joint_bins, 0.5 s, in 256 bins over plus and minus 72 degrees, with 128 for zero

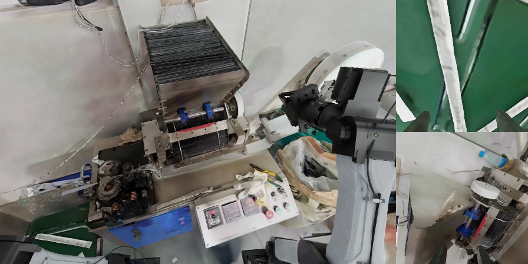R joints -12 77 117 -69 -23 59, 314 -258 486, 88 20 -43, -32 -41 -85, 33. L joints 87 124 71 -33 1 -35, 21 632 -52, 2 7 -100, 84 53 5, 69. Camera -73 -6 832, 65 -2 -76, -6 -100 -3

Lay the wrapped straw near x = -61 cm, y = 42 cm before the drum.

128 128 128 128 128 128 95 128 133 127 135 127 123 189
